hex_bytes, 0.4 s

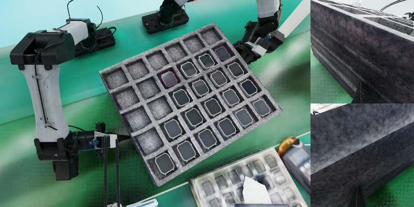R -65 626 142, 96 25 14, 6 31 -95, 0. L 317 612 386, -45 24 -86, -88 -26 39, 0. Camera 690, 4 92 38, 100 -4 0

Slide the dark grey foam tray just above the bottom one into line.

7647F384A8477497DCFFF6CE7717A485F6CF86BFFF
